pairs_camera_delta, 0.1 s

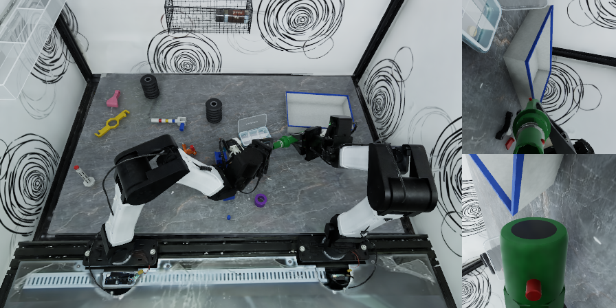R 217 -54 957, -55 -25 80, 12 92 37, 26. L 118 -19 894, 55 -51 66, 10 -75 -66, 56. Camera 860, 3 -53 -85

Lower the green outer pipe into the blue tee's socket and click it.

R: position x=+0 y=+0 z=+0 rotation rx=+0.1 ry=+0.1 rz=+0.0 grip=-12 | L: position x=+9 y=-2 z=+11 rotation rx=-0.4 ry=+0.1 rz=+0.6 grip=+1
